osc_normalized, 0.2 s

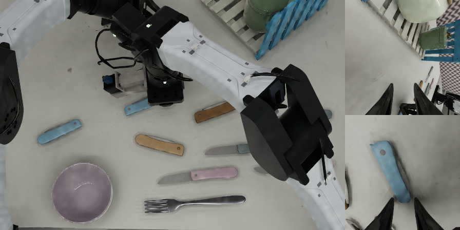R 326 23 14, -1 -2 -100, 99 12 -1, 35. L 473 47 77, 13 -77 -62, -26 -63 73, 36. Camera -2 -3 853, 32 1 -95, 1 -100 -1

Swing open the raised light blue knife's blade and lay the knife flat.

[0.000, 0.000, 0.000, 0.000, 0.000, 0.000, 1.00, 0.000, 0.000, 0.000, 0.000, 0.000, 0.000, 0.57]
